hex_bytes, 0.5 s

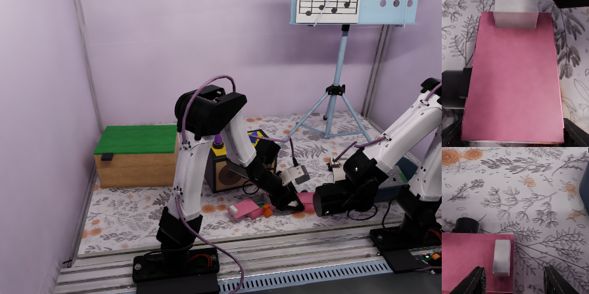R 315 619 769, -5 57 82, 100 -3 8, 34. L 230 667 791, 78 62 5, 8 -2 -100, 52. Camera 688, 0 52 85, 100 -1 0

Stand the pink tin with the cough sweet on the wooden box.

83089D7F37FB80180CA378188097D380080080080B
